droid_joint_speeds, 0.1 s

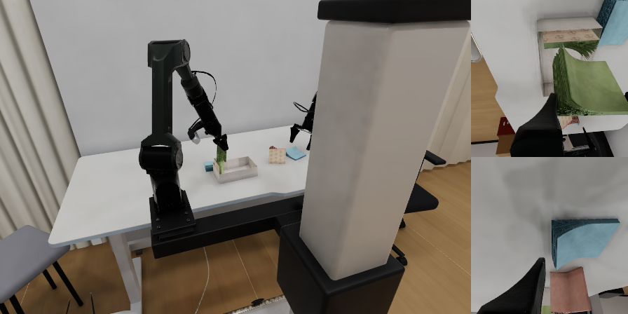R joints -18 149 -101 26 66 37, 403 -340 57, -17 47 -87, -94 -33 0, 99. L joints -28 115 -65 -32 32 -91, 332 66 158, 8 -40 -91, 100 3 7, 73. Camera -637 305 638, 84 -26 -48, -30 -95 -2

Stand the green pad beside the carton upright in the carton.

[0.00, 0.00, 0.00, 0.00, 0.00, 0.00, 0.00, -0.02, 0.08, -0.04, -0.19, -0.01, 0.00, 0.67]
